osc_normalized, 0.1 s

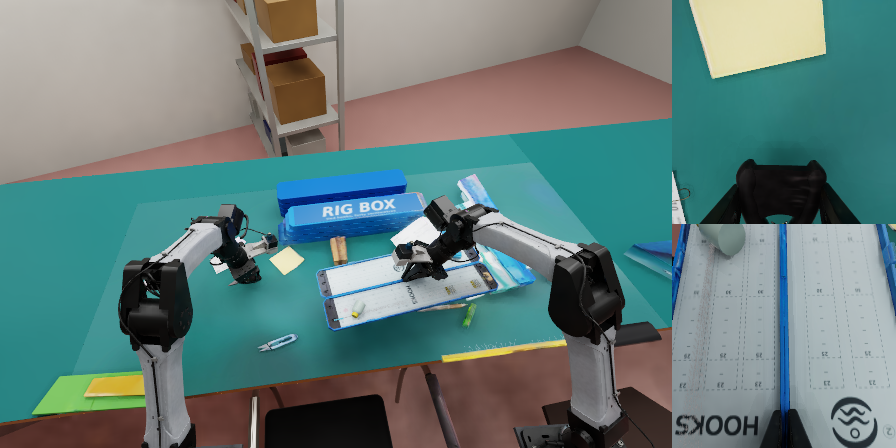R 372 -110 112, -14 63 -76, 98 19 -2, 6. L 458 321 41, 11 -17 -98, -88 -48 -1, 50. Camera -66 78 848, 65 -1 -76, -5 -100 -3

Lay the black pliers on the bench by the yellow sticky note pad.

[0.000, 0.000, 0.000, 0.000, 0.000, 0.000, 1.00, -0.004, -0.002, -0.040, 0.001, 0.004, -0.001, 0.17]
